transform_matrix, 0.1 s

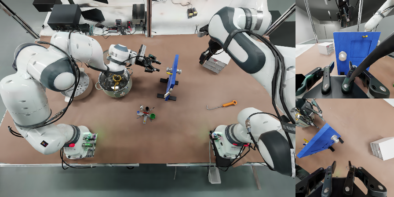R 399 -310 357, -4 6 -100, 62 -78 -7, 45. L 462 -56 205, -20 -94 -28, -98 21 0, 56. Camera -51 22 935, 35 1 -94, 0 -100 -1
right matrix: 0.784 0.619 -0.040 0.399 0.620 -0.782 0.057 -0.310 0.004 -0.069 -0.998 0.357; gripper: 0.045
left matrix: -0.057 -0.978 -0.200 0.462 -0.272 0.208 -0.940 -0.056 0.961 0.001 -0.277 0.205; gripper: 0.056

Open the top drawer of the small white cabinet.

right matrix: 0.816 0.578 0.000 0.403 0.578 -0.816 0.001 -0.328 0.000 -0.001 -1.000 0.366
